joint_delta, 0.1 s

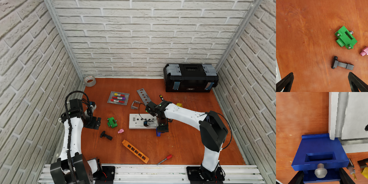R joints 47 109 81 -68 10 -40, 247 -85 68, 4 -18 -98, 100 -4 5, 53. L joints 19 68 53 -55 11 28, 250 357 133, 36 -6 -93, -18 -98 0, 94. Camera -118 80 895, 62 0 -78, 0 -100 1

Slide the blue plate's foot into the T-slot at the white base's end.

R494505510506507494458
